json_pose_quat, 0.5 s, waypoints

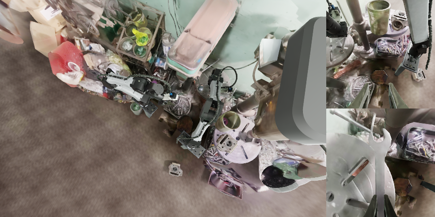R 411 -141 532, 24 -39 -89, -85 -53 1, 12. L 92 34 708, 37 -76 -54, -90 -44 0, 30. Camera -171 -114 1680, 19 17 -97, 67 -74 0
{"right": {"position": [0.411, -0.141, 0.532], "rotation": [0.115, 0.852, -0.469, 0.202], "gripper": 0.012}, "left": {"position": [0.092, 0.034, 0.708], "rotation": [0.256, 0.745, -0.463, 0.407], "gripper": 0.030}}

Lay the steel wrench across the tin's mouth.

{"right": {"position": [0.298, -0.262, 0.700], "rotation": [0.168, 0.891, -0.377, 0.188], "gripper": 0.000}, "left": {"rotation": [0.255, 0.745, -0.463, 0.406]}}
